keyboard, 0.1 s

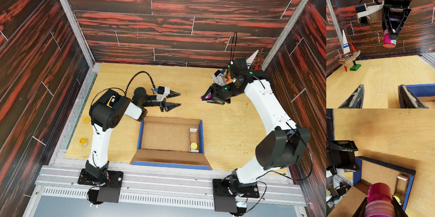R 203 645 474, -57 79 22, 82 57 7, 31. L 81 697 511, 99 -12 -1, 1 14 -99, 51. Camera 883, 1 84 55, 100 -1 0

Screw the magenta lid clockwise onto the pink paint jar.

R> w1 x12 L> d8 r2
